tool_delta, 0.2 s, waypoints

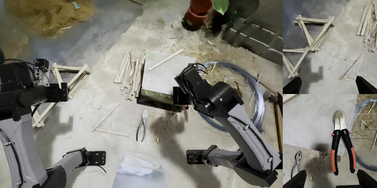R 186 621 197, 5 91 40, 100 -6 1, 86. L -336 593 205, -1 89 46, 100 1 0, 92. Camera 894, 0 95 30, 100 0 0

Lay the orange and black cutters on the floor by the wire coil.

R510521494508501486501
